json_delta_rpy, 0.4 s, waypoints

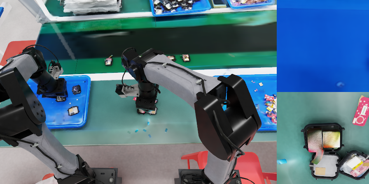R 272 -3 77, -3 -2 -100, 98 -18 -2, 62. L 329 378 34, 3 0 -100, 7 -100 1, 44. Camera -3 0 702, 46 5 -89, 2 -100 -5

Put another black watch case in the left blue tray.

{"right": {"position": {"x": 4.5, "y": 7.1, "z": 5.3}, "rotation": {"roll": 0.8, "pitch": -0.8, "yaw": 3.7}}, "left": {"position": {"x": -5.5, "y": -0.4, "z": -11.2}, "rotation": {"roll": -0.3, "pitch": 1.2, "yaw": 0.0}, "grip": 0.42}}
